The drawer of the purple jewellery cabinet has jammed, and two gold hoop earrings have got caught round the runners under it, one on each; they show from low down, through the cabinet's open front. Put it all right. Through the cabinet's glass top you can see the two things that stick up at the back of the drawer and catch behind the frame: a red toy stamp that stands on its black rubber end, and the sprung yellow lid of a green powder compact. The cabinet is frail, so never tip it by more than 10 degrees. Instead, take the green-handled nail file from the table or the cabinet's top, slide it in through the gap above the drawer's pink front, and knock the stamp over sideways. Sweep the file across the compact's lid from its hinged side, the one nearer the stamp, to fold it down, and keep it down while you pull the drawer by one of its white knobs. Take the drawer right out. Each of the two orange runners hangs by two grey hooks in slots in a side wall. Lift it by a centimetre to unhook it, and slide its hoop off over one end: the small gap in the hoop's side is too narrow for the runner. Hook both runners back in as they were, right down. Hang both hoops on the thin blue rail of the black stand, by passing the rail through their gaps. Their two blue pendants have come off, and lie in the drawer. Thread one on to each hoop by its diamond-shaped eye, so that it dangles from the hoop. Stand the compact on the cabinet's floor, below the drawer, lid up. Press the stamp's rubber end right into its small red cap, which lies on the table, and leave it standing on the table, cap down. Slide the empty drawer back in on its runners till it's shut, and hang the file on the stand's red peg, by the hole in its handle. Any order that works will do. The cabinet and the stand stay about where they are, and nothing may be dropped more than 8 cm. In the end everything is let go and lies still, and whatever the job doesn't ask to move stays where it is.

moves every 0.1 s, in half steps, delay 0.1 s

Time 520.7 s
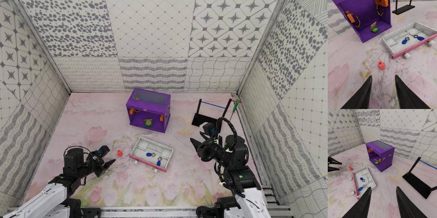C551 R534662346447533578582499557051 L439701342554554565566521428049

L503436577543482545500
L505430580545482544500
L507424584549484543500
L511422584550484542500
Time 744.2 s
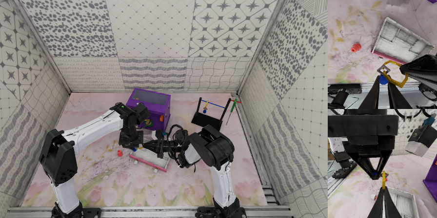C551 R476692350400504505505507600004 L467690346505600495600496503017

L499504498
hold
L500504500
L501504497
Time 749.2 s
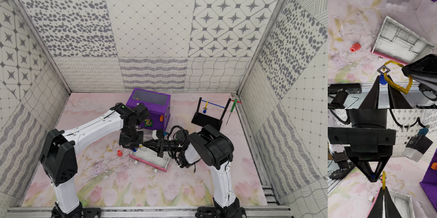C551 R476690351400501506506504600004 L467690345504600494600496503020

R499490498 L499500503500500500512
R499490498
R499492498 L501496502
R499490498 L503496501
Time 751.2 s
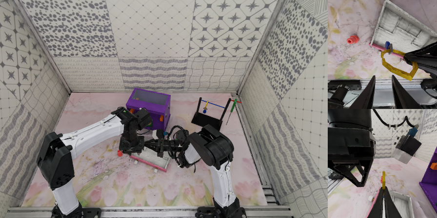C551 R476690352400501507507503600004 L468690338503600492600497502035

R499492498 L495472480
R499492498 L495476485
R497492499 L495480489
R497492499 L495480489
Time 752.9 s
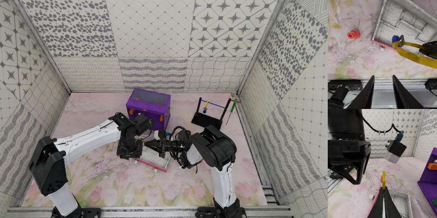C551 R480688351400501509509502600004 L465691333502600496600498500039

R575488525499530498496 L505492511538508487500
R587490525496534497496 L502500508539508489500
R570490523498528496496 L502494508533508490500
R569494526498530496496 L506488512534508487500
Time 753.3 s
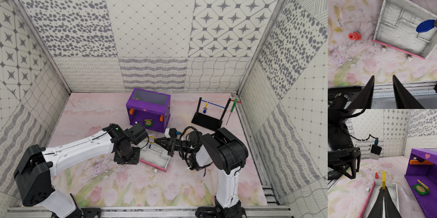C551 R492686355403501523523501597004 L464694330503600509600497494039

R574500523494530496496 L506490512536508486500
R589504524491534496496 L503496505538510487500
R572506522491530496496 L505490509532508488500
R569504521491530496496 L506488512534508487500
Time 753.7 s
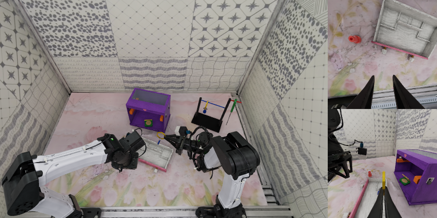C551 R503683358407501536536500593004 L463696329507597521599496489039

R573506521491530496496 L507490514537510488500
R588506523489534496496 L504494507539512489500
R572510522489528496496 L507488510532508488500
R570512518489528496496 L509486513536508486500
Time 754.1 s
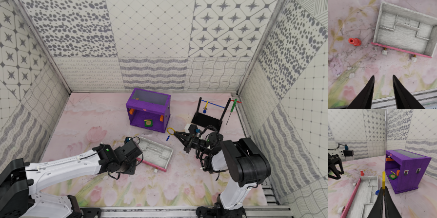C551 R515680361413501549549499587004 L462699328510594533598496483039

R574512518487530497496 L509486513537508485500
R589510520487534497496 L505492506540512486500
R572510517487528497496 L508486512534508487500
R569512517487528497496 L512484514535508485500
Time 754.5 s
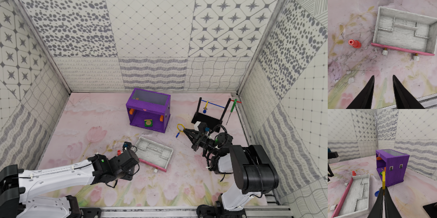C551 R526678365421502561561499579004 L460701326514589544597496477039

R575516516486530498496 L513484516537508485500
R588514518486534498496 L509488509539510485500
R573516515487528500496 L510482511533508485500
R570516514487528500496 L512480514535506485500
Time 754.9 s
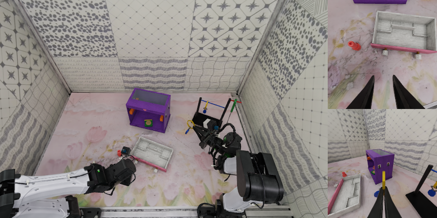C551 R538676368430504572572498570004 L459704325518582554596498471039

R575516516487530500496 L514480513537508484500
R589508520488534499496 L510488506539510485500
R573506517490530498496 L509482509533506485500
R573504521491528500496 L516480519534506483500
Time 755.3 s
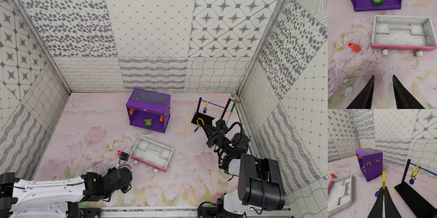C551 R549676370441506581581500559004 L458707324523575562594500465039

R579500523493530499496 L522482525536506482500
R592498527493534499496 L518492522537508481500
R576498522493530499496 L519488520532506484500
R561500541493528499496 L533488539525504483500
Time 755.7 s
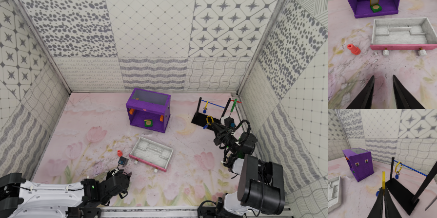C551 R560675373453508588588500547004 L457711325526567569592503462039

R554502558493528499496 L545490558520502481500
R544506552494522501496 L541488551516502483500
R521518554492516502496 L537476533512504480500
R501526551490510503496 L537462515513506478500
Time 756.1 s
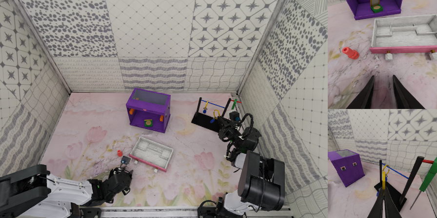C551 R567673380462508592593498538004 L459715330526563573592506462039

R492522556493508504496 L528466511509504482500
R498516541495508503496 L519474506506504486500
R504514534496508502496 L516478505505504488500
R505510531497508504496 L516478505505504488500
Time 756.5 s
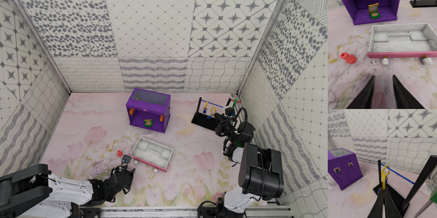C551 R565676386463510592593499537004 L461713331529560574592504461039

R502508535499506503496 L514478506505502488500
R501506529499506503496 L512480505504502489500
R509506522499510503496 L512480505504502491500
R517504520498514501496 L512480505504502491500
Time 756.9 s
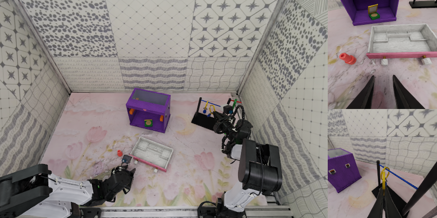C551 R564676390464510593593499537004 L461713331530560574592503461039

R516506519496514502496 L512480505504502491500
R520506517496514502496 L512480505504502491500
R523512515495516503496 L512480505504502489500
R522514513495514503496 L512482505504502489500
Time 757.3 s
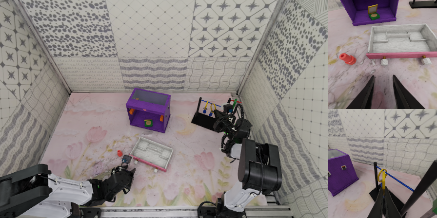C551 R566675391468510594595498533004 L461713331530560574592503460039

R517514512495512503496 L509486504504500491500
R513514509495508503496 L505490502502500495500
R511514508496506505496 L505492502
R508514507496506505496 L503494501
